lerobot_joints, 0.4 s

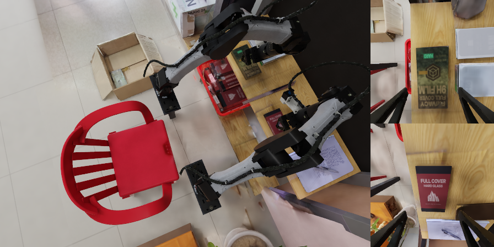R joints 14 134 121 -80 -1 -76, 432 -119 531, -4 1 -100, 100 0 -4, 93. L joints -11 133 114 -77 -24 -102, 435 219 525, -1 42 -91, 100 0 0, 92. Camera -26 -98 1232, 8 19 -98, 93 -37 0
{"right_j1.pos": 14.3, "right_j2.pos": 133.8, "right_j3.pos": 121.4, "right_j4.pos": -79.8, "right_j5.pos": -0.8, "right_j6.pos": -76.0, "right_grip.pos": 99, "left_j1.pos": -10.7, "left_j2.pos": 133.0, "left_j3.pos": 114.4, "left_j4.pos": -76.9, "left_j5.pos": -24.2, "left_j6.pos": -102.1, "left_grip.pos": 99}

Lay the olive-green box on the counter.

{"done": true}
